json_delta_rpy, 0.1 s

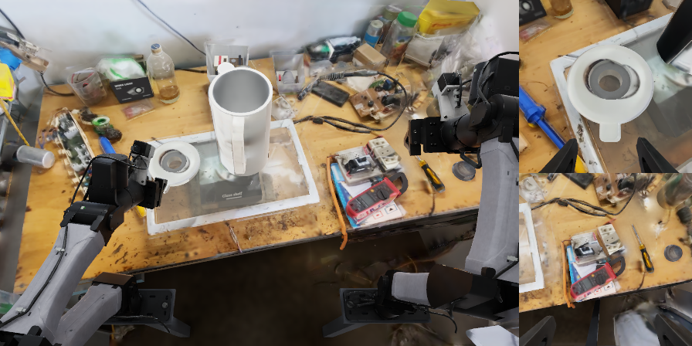R 278 -355 317, 47 -2 -88, 1 -100 3, 92. L 274 260 143, 69 -19 -70, -27 -96 1, 57. Camera -127 9 903, 49 -1 -87, -1 -100 1

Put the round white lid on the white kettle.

{"left": {"position": {"x": 0.1, "y": -0.5, "z": -2.4}, "rotation": {"roll": 0.0, "pitch": 0.0, "yaw": -0.2}, "grip": 0.61}}
